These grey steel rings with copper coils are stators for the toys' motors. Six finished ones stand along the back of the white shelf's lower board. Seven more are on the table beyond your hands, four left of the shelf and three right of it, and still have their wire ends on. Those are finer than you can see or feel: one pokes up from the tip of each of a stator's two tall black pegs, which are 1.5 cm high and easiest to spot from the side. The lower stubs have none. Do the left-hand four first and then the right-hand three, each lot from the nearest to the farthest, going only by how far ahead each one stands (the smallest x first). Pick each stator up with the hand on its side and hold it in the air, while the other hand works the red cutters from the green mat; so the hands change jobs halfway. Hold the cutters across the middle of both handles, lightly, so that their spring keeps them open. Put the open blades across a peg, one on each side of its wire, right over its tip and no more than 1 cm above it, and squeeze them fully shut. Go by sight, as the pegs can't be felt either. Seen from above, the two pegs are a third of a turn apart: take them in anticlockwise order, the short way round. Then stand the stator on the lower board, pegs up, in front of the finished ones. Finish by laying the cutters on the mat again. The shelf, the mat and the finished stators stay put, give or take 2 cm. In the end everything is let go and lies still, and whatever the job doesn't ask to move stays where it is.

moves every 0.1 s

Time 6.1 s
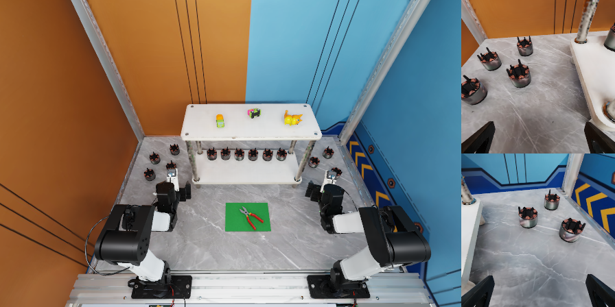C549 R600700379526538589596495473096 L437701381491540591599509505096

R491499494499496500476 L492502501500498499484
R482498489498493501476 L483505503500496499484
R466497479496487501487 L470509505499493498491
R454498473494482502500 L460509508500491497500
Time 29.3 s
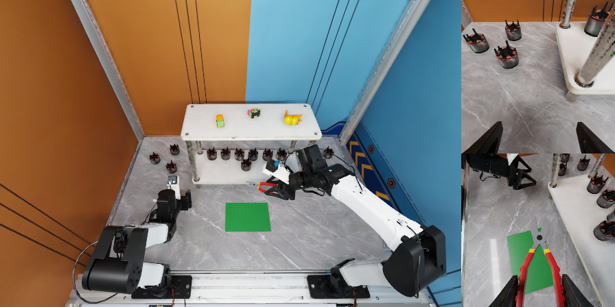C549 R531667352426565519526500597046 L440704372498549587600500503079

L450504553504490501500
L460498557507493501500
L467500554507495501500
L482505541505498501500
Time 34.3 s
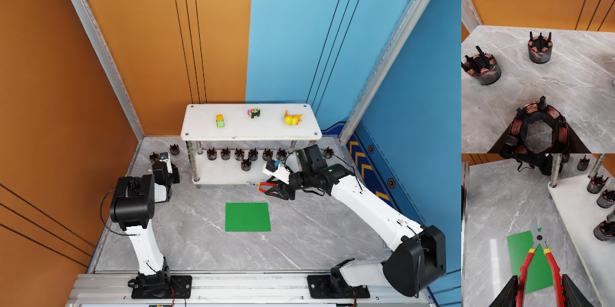C549 R531667352426565519526501597046 L426708403493550586600499509049

L534459438507521501490
L538466435507523501490
L544466439508525502490
L547463441509526502490
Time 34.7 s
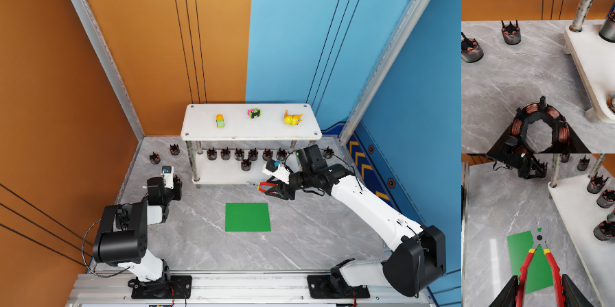C549 R531667352426565519526501597046 L437703380511551585599497490049

L556462448509528502490
L565466451508529501490
L575472460506529501490
L578479465503528501490
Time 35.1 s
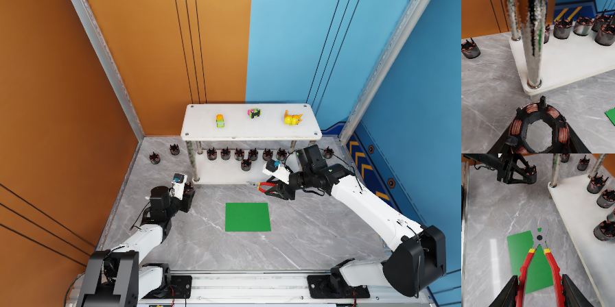C549 R531667352426565519526501597046 L458693366535546582592498462049

R493501500500501501500 L578482476502525501490
R486502501500502501500 L575481484503521501490
R476504503501504502500 L566474496505516500490
R468506504502506503500 L560466504508513498490
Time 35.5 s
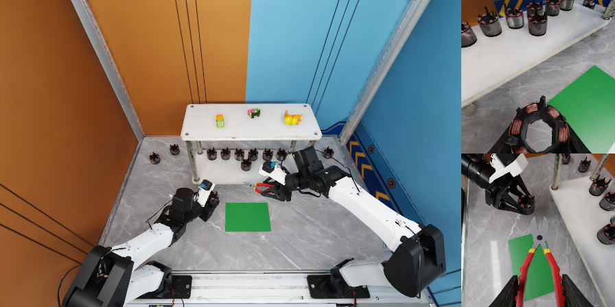C549 R526667351425564520526501596046 L484694357555551566578497437049

R466510508501507502500 L546465508509508497490
R466513513501508500500 L537467508509506496490
R473515516501507499500 L522471508508503496490
R480517516501505497500 L512473510508500496490
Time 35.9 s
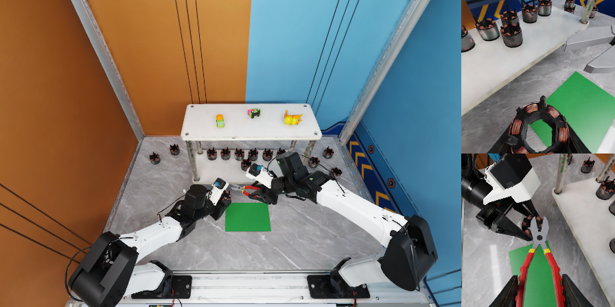C549 R517672352426564522530502595046 L494692357560552561572498431049

R489510514501504498500 L506474510508499495490
R494505511502503499500 L505474510508499495490
R496499508502502500500 L506474509508500495490
R495497506 L505474509509500495490
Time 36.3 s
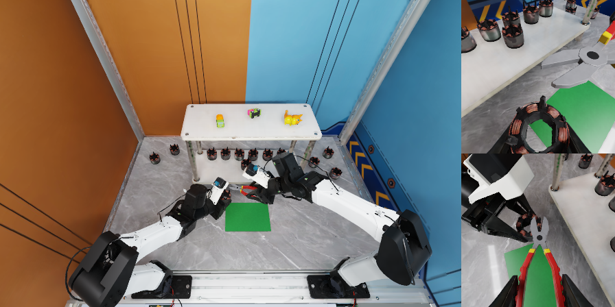C549 R516674353428565523532502595046 L494692357560551562573498432049

R496498505 L505476508508500496490
R496498505 L504479506507500496490
R496498505 L503483504506500497490
R497498504 L502488503504500498490
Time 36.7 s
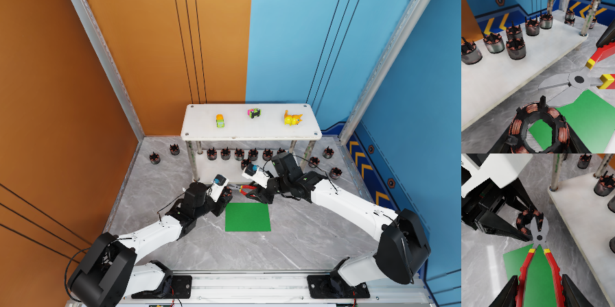C549 R515675354428565524533501595046 L495687359561546565573499432049

R498497503 L501494501
R498496502
R499497501
hold
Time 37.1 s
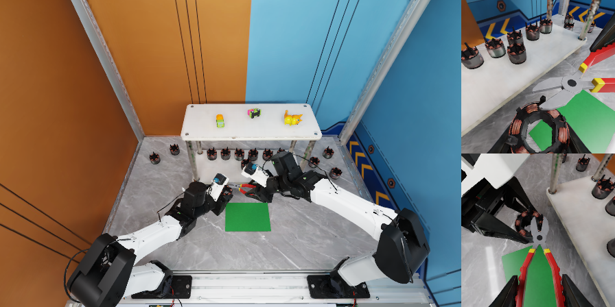C549 R514674355428565525533500595046 L495686359561545565573500432049

L500502499
hold
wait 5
R500500500500500500460 L500501500
R500500500500500500460 L500500500
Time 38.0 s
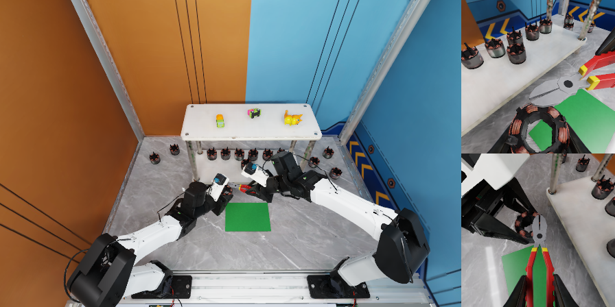C549 R514674355428565525533500595026 L495686359561545565573500432049

R500500500500500500472
R500500500500500500477
R500500500500500500477
R500500500500500500477
R498496499500500500522
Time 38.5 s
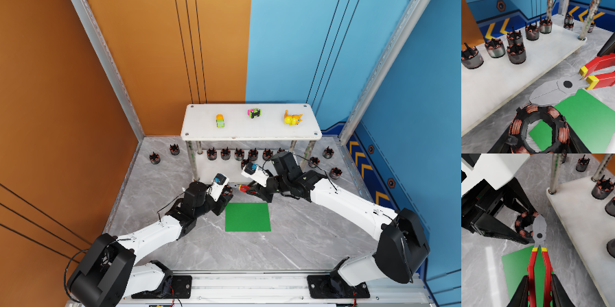C549 R514674355428565525533500595025 L495686359561545565573500432049

R495492499500500501522
R486494498501500502518
R479499496501501503500
R478506497499501500500
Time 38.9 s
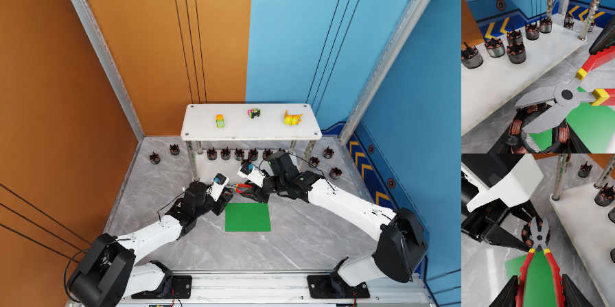C549 R509672353426563524531500595046 L495686359561545565573500432049

R481508501499501498500
R490506504499502497500
R497500505
R501498503
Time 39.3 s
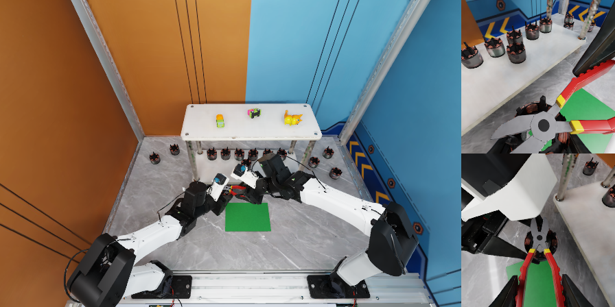C549 R505674353428565524531501595046 L495686359561545565573500432049

R502498502
R502500501
hold
hold
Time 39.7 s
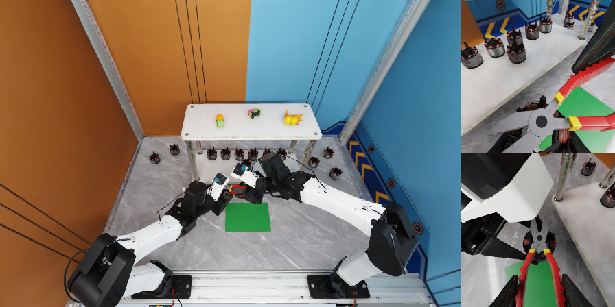C549 R505674354428565524532500595046 L495686359561545565573500432049

hold
hold
hold
hold
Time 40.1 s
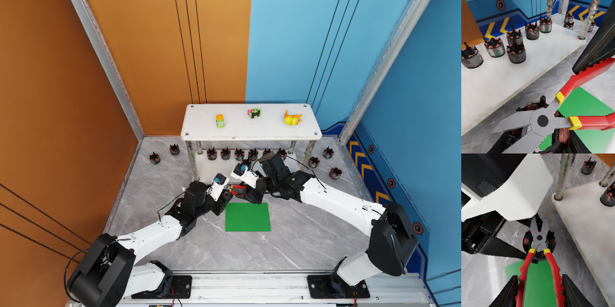C549 R506674354428565524532500595046 L495686359561545565573500432049

hold
hold
R500499500500500500460
R500500500500500500460
R500500500500500500472
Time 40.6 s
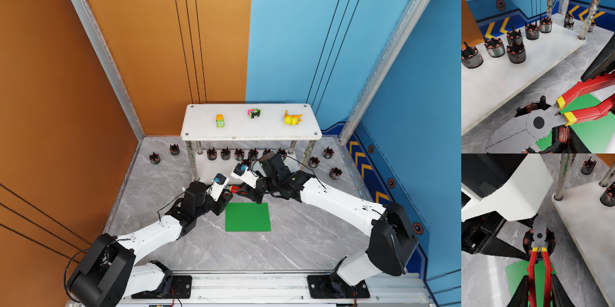C549 R506674354428565524532500595024 L495686359561545565573500432049

R500501500500500500477
R500500500500500500477
R500501500500500500477
R506496498500500500522
R512491496500500500522
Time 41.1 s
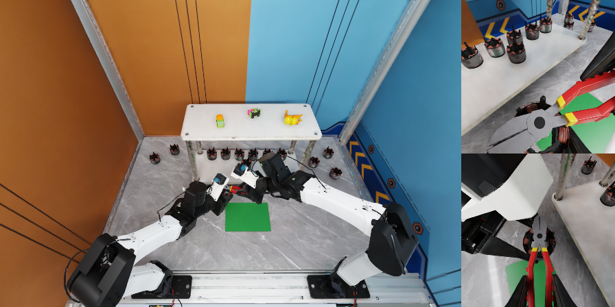C549 R506674354429566524532501595036 L495686359561545565573500432049

R521485491500500500518 L500500509501498500490
R529478488 L499499518501496500490
R530480485 L499500534500493500490
R527487483499497500500 L498502545500490500490
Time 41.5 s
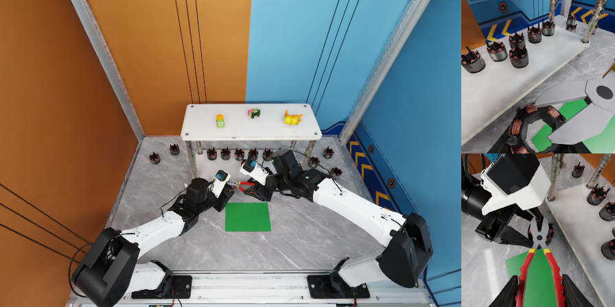C549 R514666353428564528536499593047 L497685364560545566574500433049

R517500484498496499500 L495502559500486499490
R509509487496496498500 L493501566501483499490
R504512489496496498500 L493500573501482499490
R503510491497496499500 L492500575501481499490
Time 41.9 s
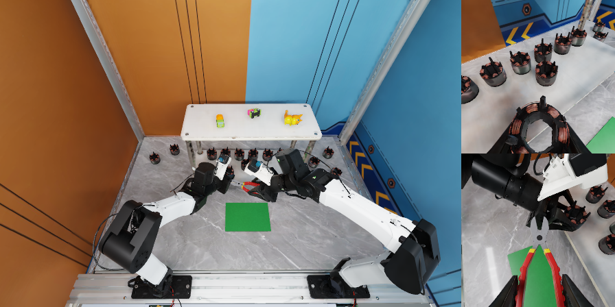C549 R517665351429565527535499594047 L497684385549545575583501445049

R502509492498497499500 L492508567500483499490
R502508493498497500500 L491517558500484499490
R501506494 L493531538499489500490
R501501496 L494539524498492500490
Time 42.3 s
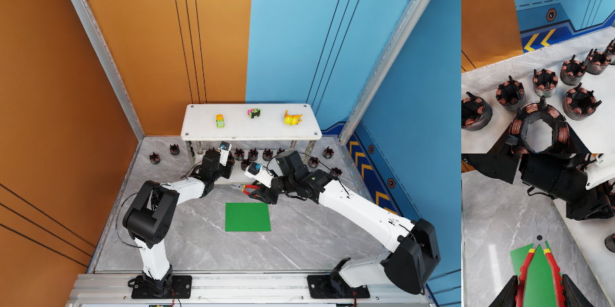C549 R517667350429566524533501595047 L496688402539545580590501456049

R500499498 L495538513499495500490
R500498499 L496533510500496499490
L495525508501497499490
L495523505
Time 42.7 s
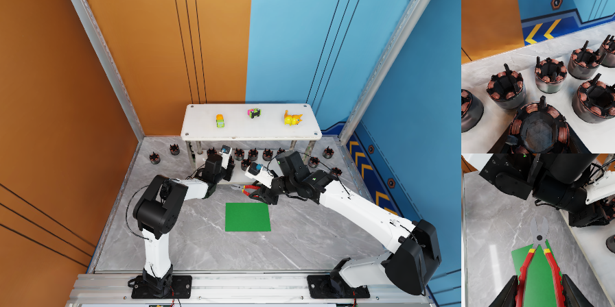C549 R517667349428565523532501595047 L497696404538545581591501457049

L494519503
L493517501
L493516499
L492517499
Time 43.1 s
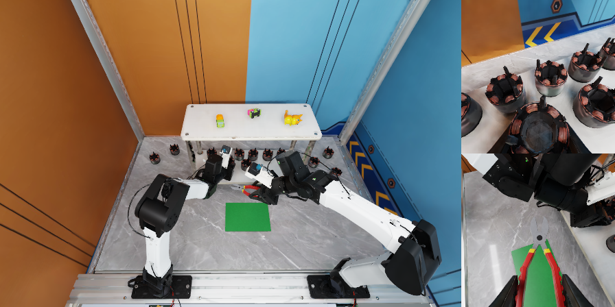C549 R517667349428565523532501595047 L497696405538543582591501458049

L492518498498498500490
L492518498497498500490
L493518497497498501490
L495514498497499501490
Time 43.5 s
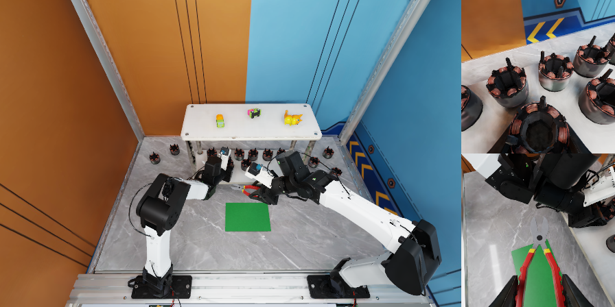C549 R517667349428565523532501595047 L496699405537545582591500459049

L498506499
L499501500
hold
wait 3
L500501499500500500516
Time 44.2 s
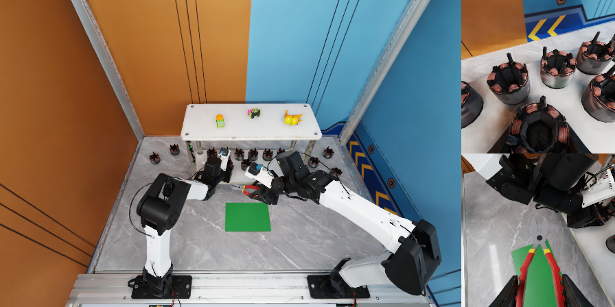C549 R517667349428565524532501595047 L495700405536545582591500459049

L500501499500500500516
L500501499500500500515
L500505497
L499508496497500501500
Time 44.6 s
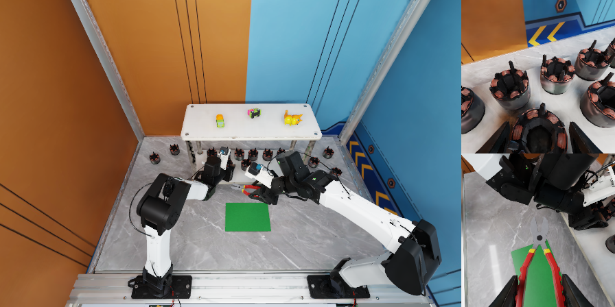C549 R517667349428565524532501595047 L495698406537542583591500459064

L499508496496500501500
L495503488496500501500
L492497480497500502500
L485485467
L482467460
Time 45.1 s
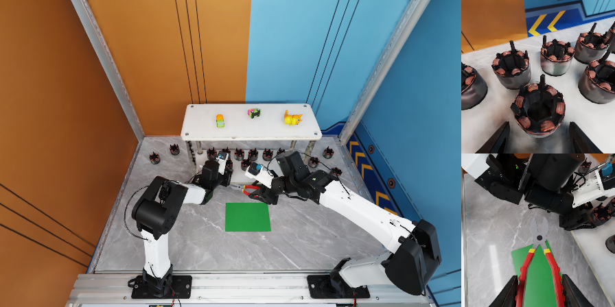C549 R517667349428565524532501595047 L492699398536546581591500459064

L474470448502497499500
L469480441502493499500
L463498435500489500500
L460505435500486500500
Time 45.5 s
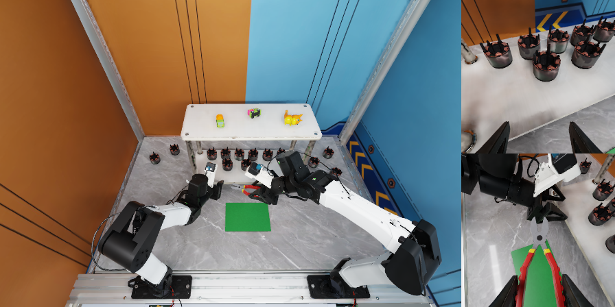C549 R517667349428565524532501595047 L481695378531546583594500466064

L452506445501484500516
L442505456503481500516
L431506484502479500508
L423509505501478500500
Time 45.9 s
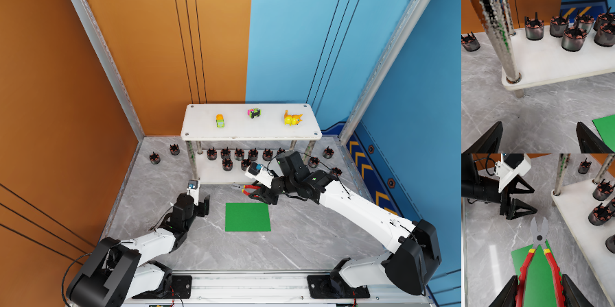C549 R517667349428565524532501595047 L462698365514545588599500484079

L424509528500480501500
L435506539501486500500
L445501549503491501500
L449489560507493501500
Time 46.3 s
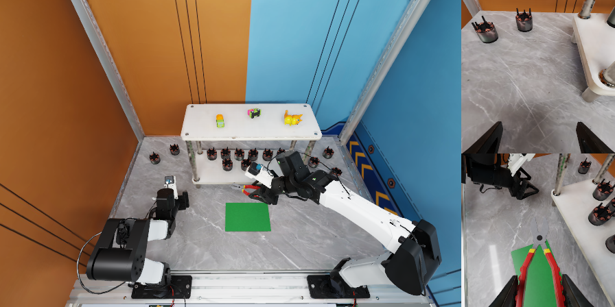C549 R517667349428565524532501595047 L436706374492551586600500510079

L450483564509494502500
L448486563508494502500
L447490560506493502500
L446494558505492502500
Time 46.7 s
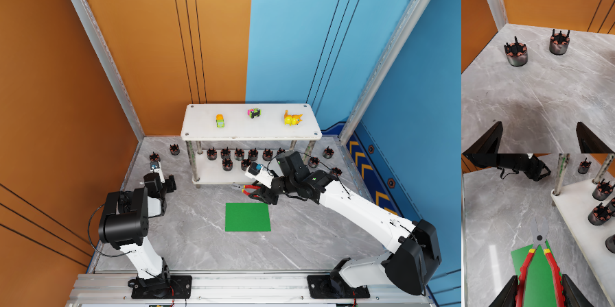C549 R517667349428565524532501595047 L416705393481547586598499522079

L454500554503494503500
L462506550502495503500
L476512540
L486515532
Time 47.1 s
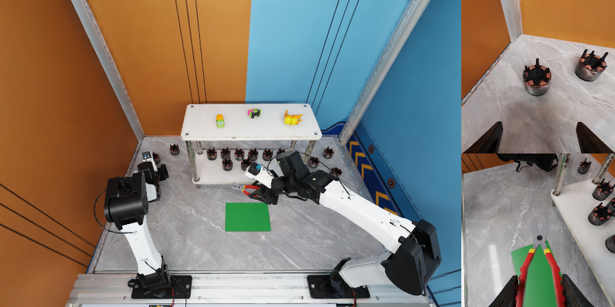C549 R517667349428565524532501595047 L404708408475545586596499529079

L494510519
L497503511
L499497507
L499495506
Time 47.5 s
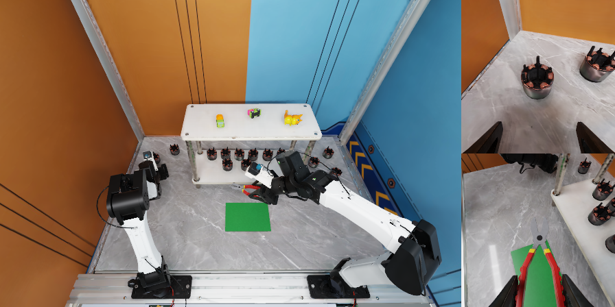C549 R517667349428565524532501595047 L404711410475545586596499529079

L499495506
L499497505
L500500503
L500503501
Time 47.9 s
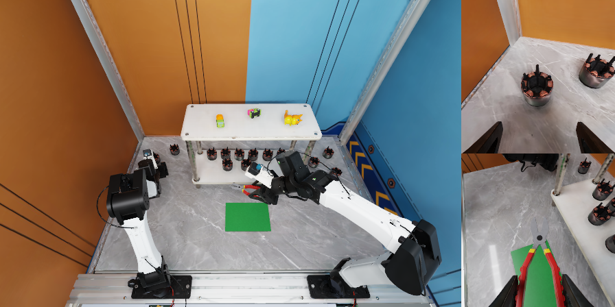C549 R517667349428565524532501595047 L403709412475544586596500528079

L500504499
L500503499
hold
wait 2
L498503506
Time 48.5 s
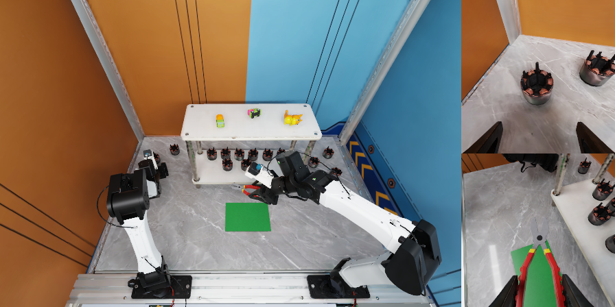C549 R517667349428565524532501595047 L403710412475545586596501528079

L495505512
L492508521
L491510526
L491510526
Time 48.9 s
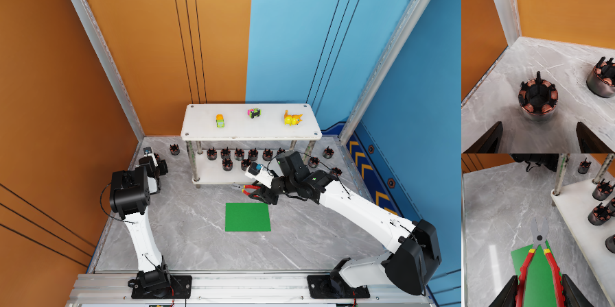C549 R517667349428565524532501595047 L401712419475544586596501528079

L492510525
L493509521
L494508520
L497506511
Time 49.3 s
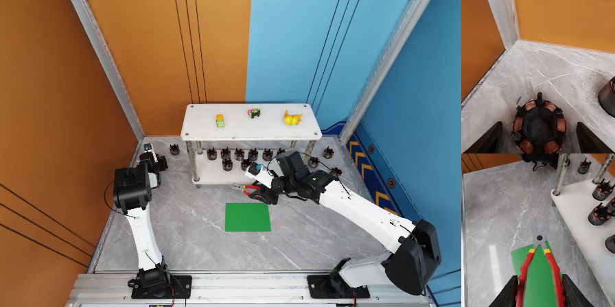C549 R517667349428565524532501595047 L398715427474544586596501528079

L499504505
L500503500
hold
hold
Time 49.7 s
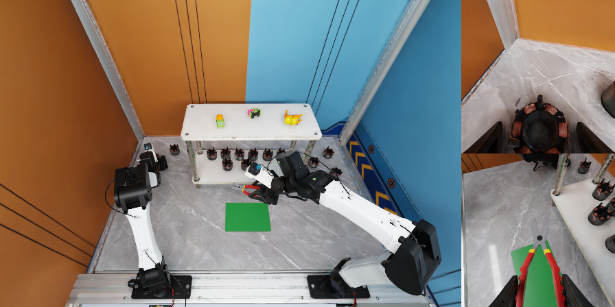C549 R517667349428565524532501595047 L398716427474545586596501528079

hold
L500500500500500500460
L500500500500500500460
L500500500500500500460
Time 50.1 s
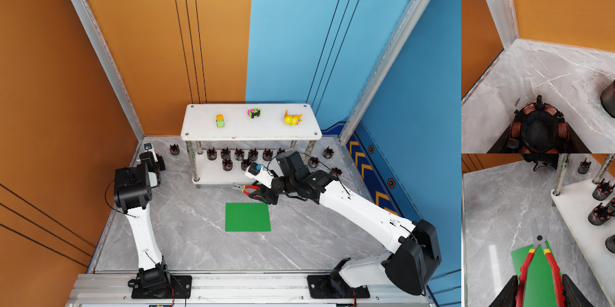C549 R517667349428565524532501595047 L398716427475545586596501528050

L500500500500500500460
L500500499500499500460
L500500500500499500460
R510499503500498500500 L500490499
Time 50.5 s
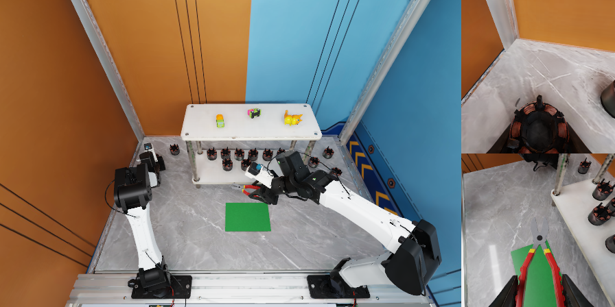C549 R517667349428565524532501595047 L398716427475545586596501528050

R519498507500496500500 L501480498
R526498509500494500500 L506465491500502500490
R527496506500492500500 L511451484500504500490
R515495499500491501500 L527449466502510500490
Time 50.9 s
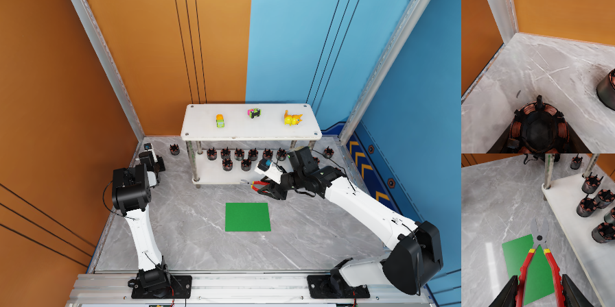C549 R526668355429566525532499595047 L400714423477550583596501527050

R504494495499492502500 L540447456506516501490
R497495493499493502500 L550452449508521501490
R495495493498494502500 L555456449509523502490
R496495495499496501500 L557455451512524502490
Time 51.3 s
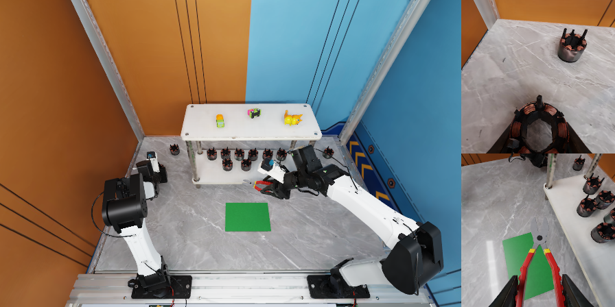C549 R528667354428565522529499596047 L412710402492555583599499511050

R496496496498496501500 L559453452513525502490
R497497497499497501500 L562452454514527501490
R498500498 L562454454514527501490
R499502498 L565459454513527501490
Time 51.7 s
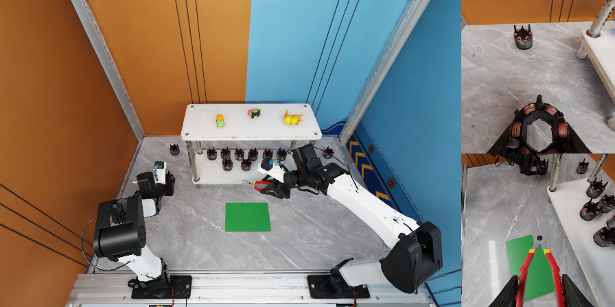C549 R527666353426564520526500597047 L429702385511551585599498488050

L569466452510528500490
L574471455508528500490
L576474456506527499490
L578476462505526499490
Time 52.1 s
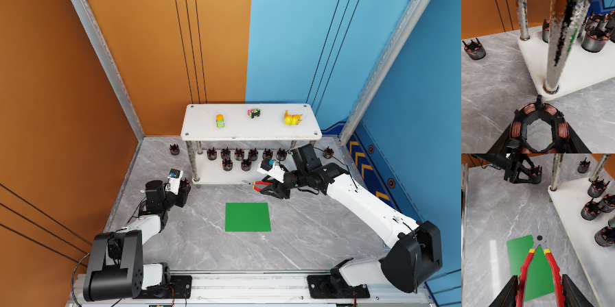C549 R527666353426565519526500597047 L452695372534547581592499462050

L578479465504525499490
L577481472503523499490
L575482476502521498490
R492503503500501501500 L566479484503517498490
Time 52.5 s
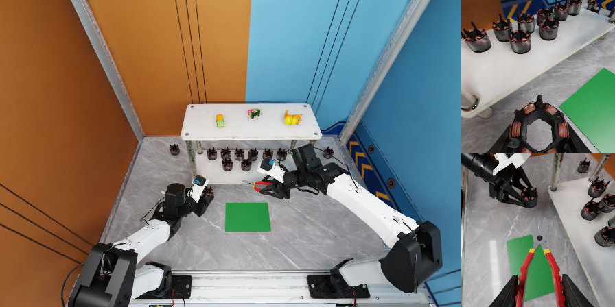C549 R527666353426565519526500597047 L478693361556549567577499436050

R484505505500500502500 L558472492505513497490
R474511508 L546470499506509496490
R469515512501502502500 L537472501506507495490
R473517513502503500500 L522477503505503495490
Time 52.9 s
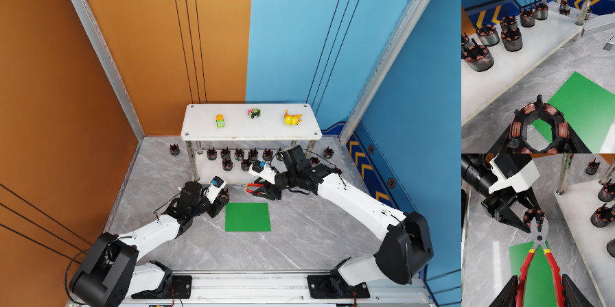C549 R518670353425564515522503597047 L493691358564550558568499427050

R479517514502504499500 L512479504505500495490
R490512513502504498500 L507479505506499495490
R497507511502505499500 L506478505506499495490
R500502508503504499500 L506477505506500495490
